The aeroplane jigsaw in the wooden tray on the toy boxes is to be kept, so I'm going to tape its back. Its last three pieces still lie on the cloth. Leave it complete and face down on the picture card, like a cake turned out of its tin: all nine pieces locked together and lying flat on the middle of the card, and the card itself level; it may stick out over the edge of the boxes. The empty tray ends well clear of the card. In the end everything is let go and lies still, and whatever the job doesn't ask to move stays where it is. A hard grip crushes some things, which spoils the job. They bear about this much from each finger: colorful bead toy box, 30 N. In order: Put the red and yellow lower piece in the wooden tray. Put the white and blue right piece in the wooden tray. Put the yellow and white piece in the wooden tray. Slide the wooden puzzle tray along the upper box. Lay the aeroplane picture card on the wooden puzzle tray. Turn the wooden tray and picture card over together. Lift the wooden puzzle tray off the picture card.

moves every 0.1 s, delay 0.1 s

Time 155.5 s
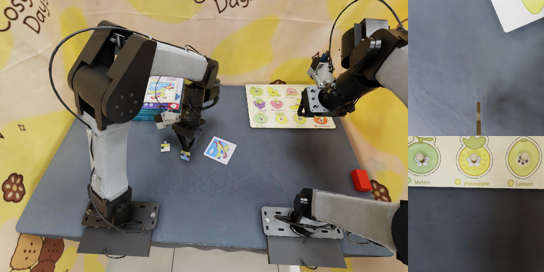C557 R571603334498594533600501503046 L484631320483586451534552579001

R503501498 L487509490495499507499
L487508491495499507499
L487507491496499506499
L487507491496499506499
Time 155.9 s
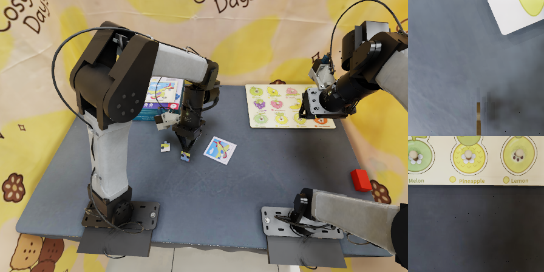C557 R572603333499594533600500502046 L484631319483585451534552578001

L487506491496499506499
L490505493497500505499
L493503496498500504499
L496501497
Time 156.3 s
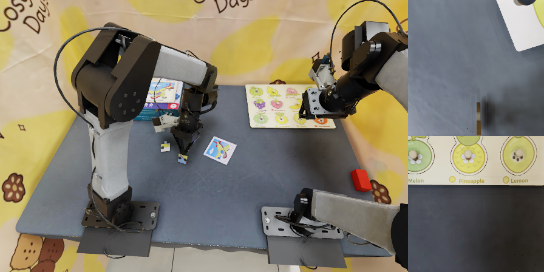C557 R572603333500594533600500502046 L482633318480583448531556577001

L498500498
hold
hold
hold
hold
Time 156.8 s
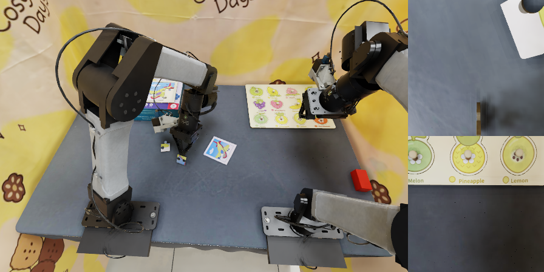C557 R572603333500594533600500502046 L481633317479583448530556577001

hold
hold
L500500500500500500540
L500500500500500500540
L500500500500500500538
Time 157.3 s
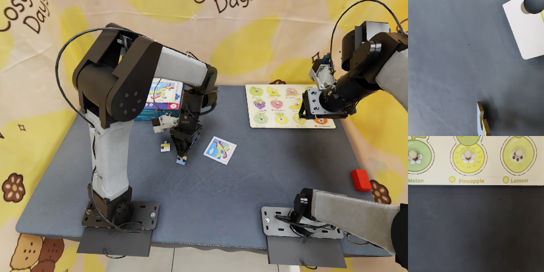C557 R572603333500594533600500502046 L481633317479582448530557577040

L500500500500500500516
L500500500500500500508
hold
hold
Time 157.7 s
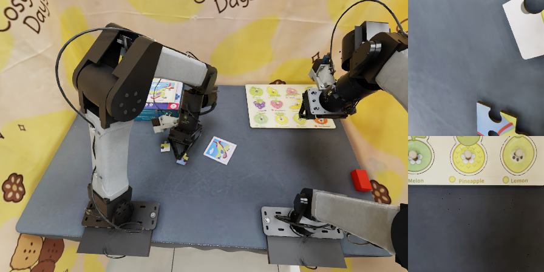C557 R572603333500594533600500502046 L481633317479582448530557577055

hold
L502499503
L503498506
L505490510
L507482514
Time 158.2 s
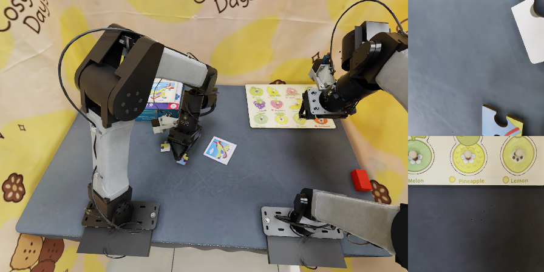C557 R572603333500594533600500502046 L480632316476580445529560575055

L508483515505507494492
L506489513507515491492
L505491510509522489494
L505490510510526487500
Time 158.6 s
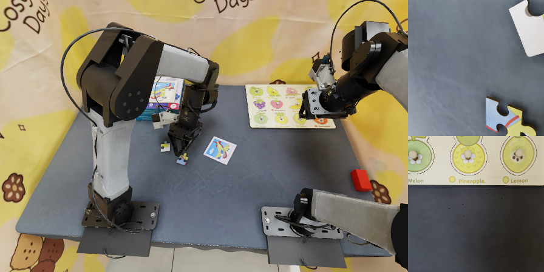C557 R572603333500594533600500502046 L480630319474581448536558573048

L505489507510528486500
L503490505509528487500
L502491504509529487500
L502491504509529487500
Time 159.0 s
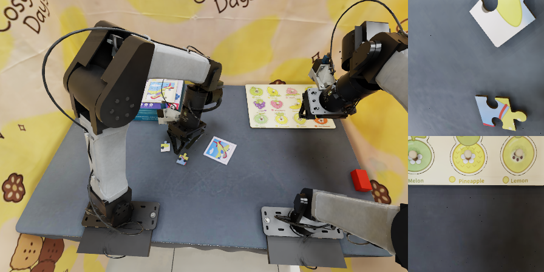C557 R572603333500594533600500502046 L481629319472588461559548565047

L502491504509529488500
L502492504509529488500
L502493504508530488500
L502493504508530488500
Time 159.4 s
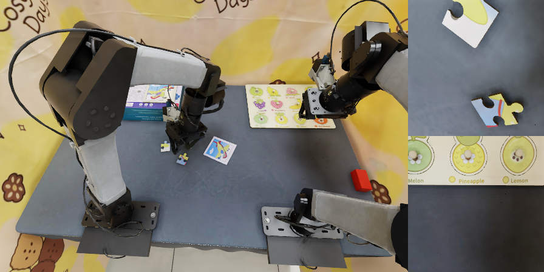C557 R572603333500594533600500502046 L480628319473593473578537551047

L503494503509530488500
L503494502509530489500
L503494502508530489500
L503494503508530489500
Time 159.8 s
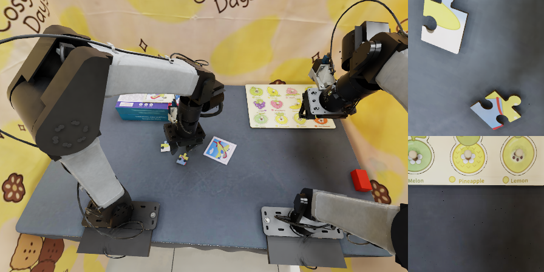C557 R572603333500594533600500502046 L480629318477596486592526531047

L503495502508530489500
L503495501509531489500
L503496501509531490500
L503496501509531490500
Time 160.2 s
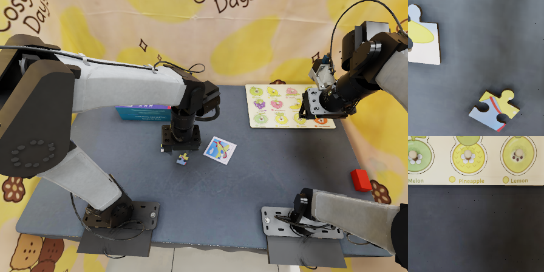C557 R572603333500594533600500502046 L479629317485599497599515507047

L503497500509530490500
L503497500508530490500
L504498499508531490500
L505499499508531490500
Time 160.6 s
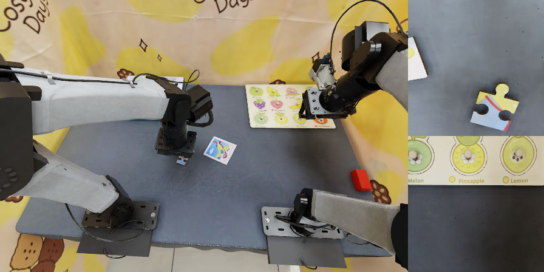C557 R572603333500594533600500502046 L478631316494600506598507483047

L505497499506523492500
L507495501504516494500
L508494503503510495500
L508494503503506495500
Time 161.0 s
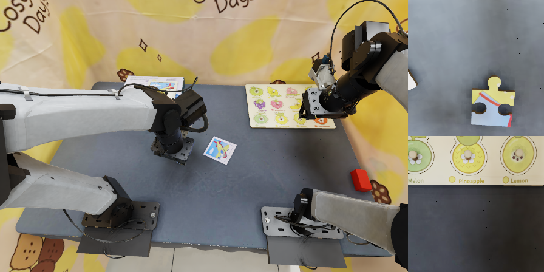C557 R572603333500594533600500502046 L478632315499600509594504467047

L508494503503505495500
L508493504503504495500
L507494503502503496500
L504496502501502498500
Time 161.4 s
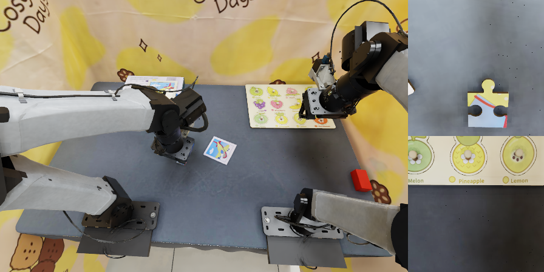C557 R572603333500594533600500502046 L479631315501599511593503464047

L503497502
L503498502
L502498502
L502498502
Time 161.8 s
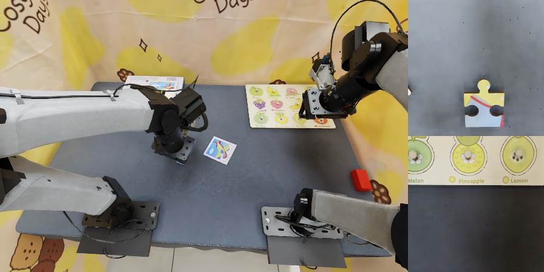C557 R572603333500594533600500502046 L479630315502599511593502463047

L502498501
L502498501
L501498502
L501498502
L501498502
L502498501
L502498501
L501499501
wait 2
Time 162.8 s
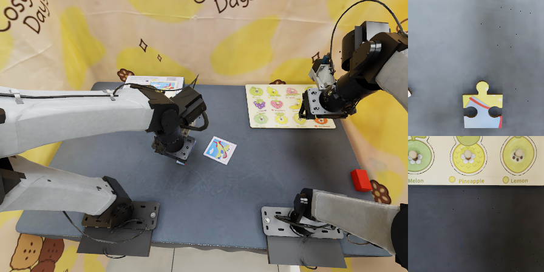C557 R572603333500594533600500502046 L480630316503599511593502463047

hold
L501508498
L501514496
L499519493499499500500
L493524488497499503500
L491524488496498504500
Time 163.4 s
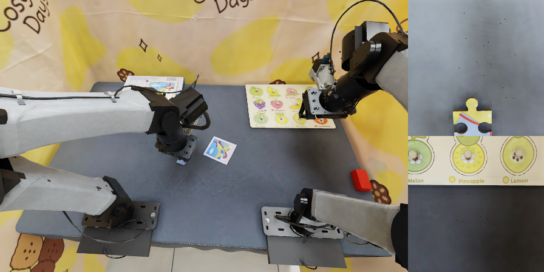C557 R572603333500594533600500502046 L482632317507599516593499463047

L491523489496499505500
L490521489495499505500
L490521488495499505500
L490521489496499504500
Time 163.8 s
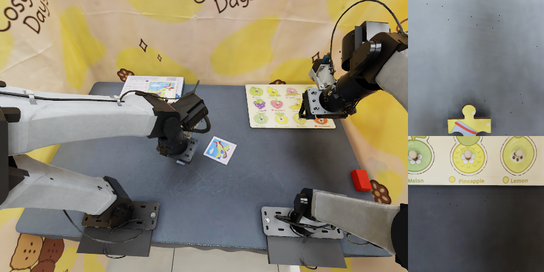C557 R572603333500594533600500502046 L483634317507599515593499464047

L490519489496500504500
L489518488496500505500
L490518489496500505500
L490517489495500505500
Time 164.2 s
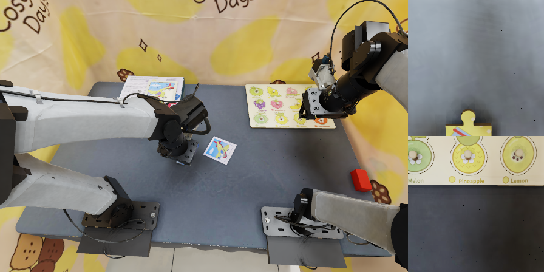C557 R572603333500594533600500502046 L483636317507598516593499464047

L489516489495500505500
L489514489496500504500
L490514489496500504500
L490513489496500504500
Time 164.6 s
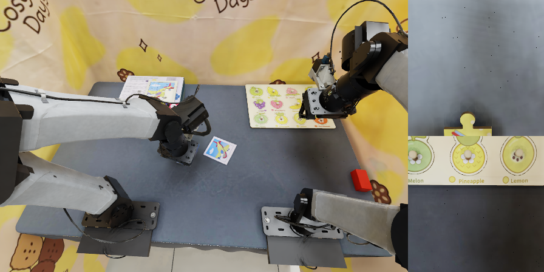C557 R572603333500594533600500502046 L483637317507599515593499464047

L490513490496500504500
L492510492497500504500
L495506495
L498503498
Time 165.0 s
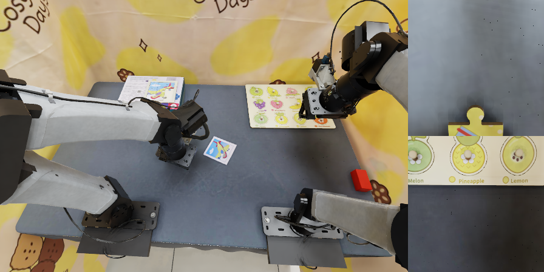C557 R572603333500594533600500502046 L481639315504599512593501464047

L498502498
L498502498
L498502498
L498502498
L498502498
L498502498
L498502498
L498502498
L498502498
L498502498499500501492
L498502498499500501492
L497502499500500501484
L497502499500499501484
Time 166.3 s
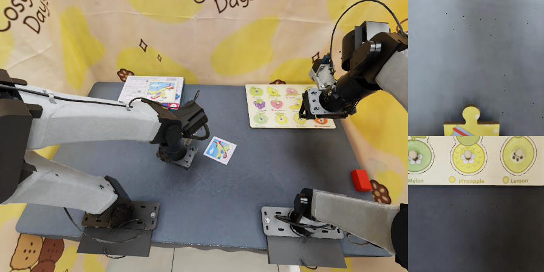C557 R572603333500594533600500502046 L481639315504599512593500464033

L497502499500499501484
L497502499500500501484
L497502499500500501492
L497502499500500501492
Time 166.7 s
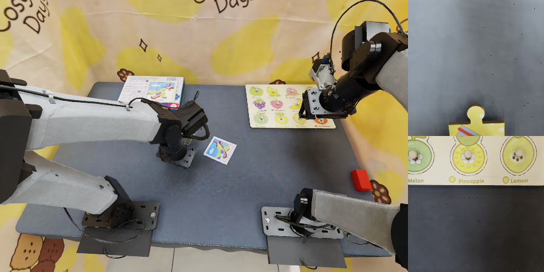C557 R572603333500594533600500502046 L481639315505599512593500464028

L497502499500500501492
L497502499
L497502499
L497502499
L497502499
L497502499
L497502499
L497502499
L497502499
L497502499
L497502499
L497502499
L497502499
L498498501501500500490
L500494502503500498490
L500486502503500498490
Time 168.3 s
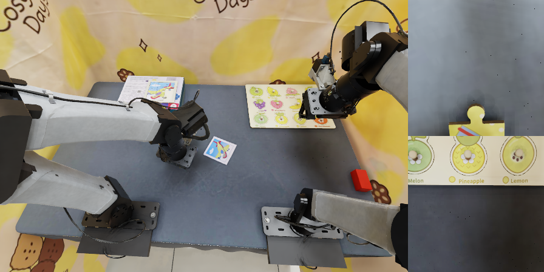C557 R572603333500594533600500502046 L481639315505599512593500464028

L501478503502500498490
L504466506502495497490
L509456512504490495490
L515451521505483493490
